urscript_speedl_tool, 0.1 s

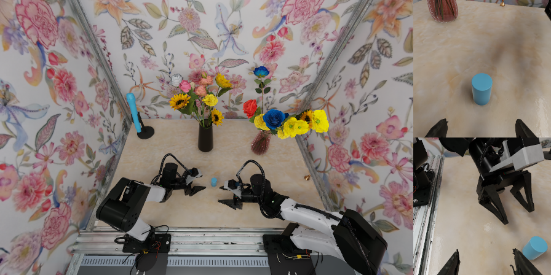R 76 757 289, -91 37 17, 18 1 98, 58. L -18 814 376, 89 37 25, 27 -1 -96, 66. Camera 881, 1 77 63, 100 -1 0

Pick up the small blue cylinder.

speedl(in_tool([0.000, 0.000, 0.000, 0.00, 0.00, 0.00]), a=5) # right
rq_move(100) # right
speedl(in_tool([0.003, -0.006, 0.018, 0.04, 0.01, 0.00]), a=5) # left
rq_move(77) # left
